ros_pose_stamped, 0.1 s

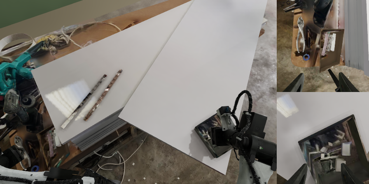R 409 -174 304, 40 22 -89, 49 -87 0, 58. L -33 564 273, 33 38 -87, 86 -50 11, 59. Camera 97 52 970, 46 21 -86, 42 -91 0
right_pose: {position: {x: 0.4095, y: -0.1742, z: 0.3041}, orientation: {x: -0.941, y: -0.245, z: -0.227, w: 0.058}}
right_gripper: {position: 0.0585}
left_pose: {position: {x: -0.0335, y: 0.5645, z: 0.2729}, orientation: {x: -0.829, y: -0.495, z: -0.247, w: 0.081}}
left_gripper: {position: 0.0591}

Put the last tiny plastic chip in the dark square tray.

right_pose: {position: {x: 0.3815, y: -0.1956, z: 0.3200}, orientation: {x: -0.961, y: -0.149, z: -0.228, w: 0.044}}
right_gripper: {position: 0.0595}
left_pose: {position: {x: -0.0337, y: 0.5647, z: 0.2732}, orientation: {x: -0.829, y: -0.494, z: -0.247, w: 0.082}}
left_gripper: {position: 0.0586}
